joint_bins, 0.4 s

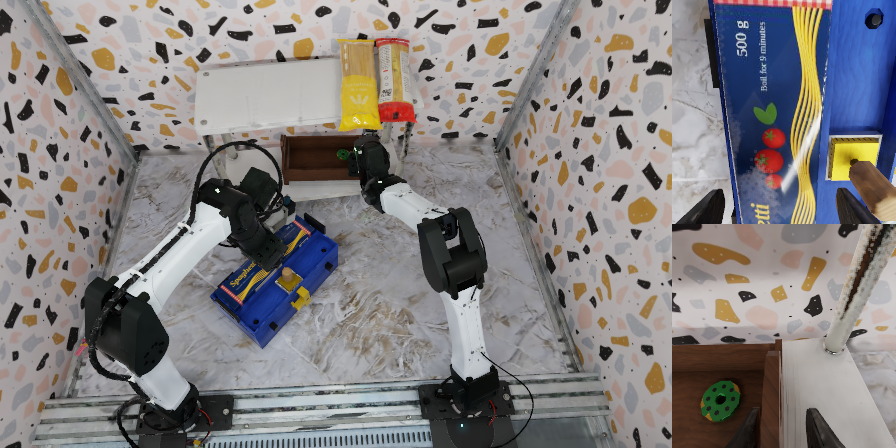R joints 21 130 98 5 20 12, 615 -133 135, 91 -3 -42, -5 -100 -3, 32. L joints -29 99 90 -71 3 12, 304 125 155, 11 -13 -98, -66 -75 2, 73. Camera -121 -12 949, 53 -3 -85, -5 -100 0

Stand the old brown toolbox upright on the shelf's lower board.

135 97 84 132 129 128 86 126 116 133 116 122 80 198
